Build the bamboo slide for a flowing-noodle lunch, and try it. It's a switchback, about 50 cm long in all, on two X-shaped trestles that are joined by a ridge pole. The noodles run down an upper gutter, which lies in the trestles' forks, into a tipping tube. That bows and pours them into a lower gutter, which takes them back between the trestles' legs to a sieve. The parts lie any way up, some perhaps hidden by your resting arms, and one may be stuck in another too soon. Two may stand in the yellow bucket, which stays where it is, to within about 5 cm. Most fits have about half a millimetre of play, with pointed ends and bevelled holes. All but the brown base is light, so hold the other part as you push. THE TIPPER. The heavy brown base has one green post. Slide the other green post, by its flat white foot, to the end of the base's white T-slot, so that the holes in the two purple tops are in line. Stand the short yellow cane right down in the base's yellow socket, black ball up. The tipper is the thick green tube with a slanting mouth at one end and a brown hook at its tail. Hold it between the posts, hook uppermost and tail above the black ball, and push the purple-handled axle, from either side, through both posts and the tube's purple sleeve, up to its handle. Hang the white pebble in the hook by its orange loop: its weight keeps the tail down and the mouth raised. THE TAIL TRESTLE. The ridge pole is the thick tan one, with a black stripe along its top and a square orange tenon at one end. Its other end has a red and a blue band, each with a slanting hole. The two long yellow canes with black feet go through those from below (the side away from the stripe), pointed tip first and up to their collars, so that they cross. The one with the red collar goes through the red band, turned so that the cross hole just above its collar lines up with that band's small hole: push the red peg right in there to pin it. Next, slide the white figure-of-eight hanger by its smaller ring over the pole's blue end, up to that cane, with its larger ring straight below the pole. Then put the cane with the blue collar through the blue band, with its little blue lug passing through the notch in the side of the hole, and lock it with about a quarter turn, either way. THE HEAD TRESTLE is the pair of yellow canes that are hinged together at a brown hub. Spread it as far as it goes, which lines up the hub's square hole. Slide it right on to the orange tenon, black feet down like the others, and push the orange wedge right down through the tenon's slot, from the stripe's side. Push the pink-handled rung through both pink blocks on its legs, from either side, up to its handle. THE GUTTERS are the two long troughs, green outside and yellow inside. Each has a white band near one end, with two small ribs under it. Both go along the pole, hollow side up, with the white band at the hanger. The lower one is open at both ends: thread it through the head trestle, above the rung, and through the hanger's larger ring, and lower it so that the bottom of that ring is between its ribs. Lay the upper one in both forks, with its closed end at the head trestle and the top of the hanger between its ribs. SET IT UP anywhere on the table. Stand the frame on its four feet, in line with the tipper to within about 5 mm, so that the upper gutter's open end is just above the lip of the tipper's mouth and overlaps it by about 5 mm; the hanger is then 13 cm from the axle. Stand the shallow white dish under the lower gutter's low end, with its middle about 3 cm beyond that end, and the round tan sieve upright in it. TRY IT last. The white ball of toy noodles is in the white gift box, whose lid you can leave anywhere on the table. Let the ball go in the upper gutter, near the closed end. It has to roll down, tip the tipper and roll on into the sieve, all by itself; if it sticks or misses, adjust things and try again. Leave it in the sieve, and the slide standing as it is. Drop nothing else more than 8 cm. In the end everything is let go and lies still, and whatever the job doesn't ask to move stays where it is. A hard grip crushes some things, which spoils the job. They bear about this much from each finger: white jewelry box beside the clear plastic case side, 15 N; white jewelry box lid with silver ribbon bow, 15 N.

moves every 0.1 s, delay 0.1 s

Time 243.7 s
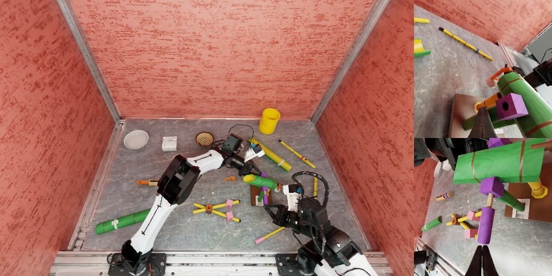C551 R557692323445558560576564508000 L561699360588531463484446417000

R499497508
R499496509
R499495509503499501500
R498494510503499501500
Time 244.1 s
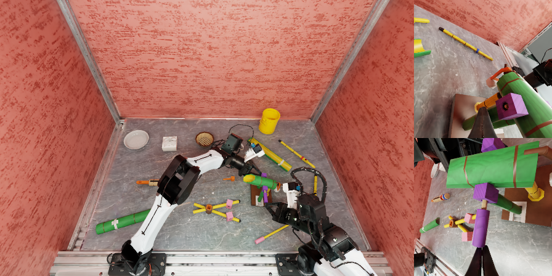C551 R557693326445559559577564507000 L561699360588531463484446417000

R499494509503499501500
R499495507
R499495504
R498495503
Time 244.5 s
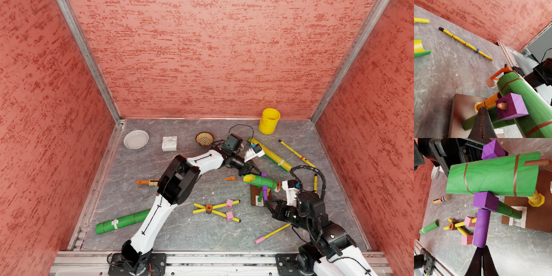C551 R557693328445559560577564508000 L561699360588531463484446417000

R499495502
R499496502
R499496502
R499496502
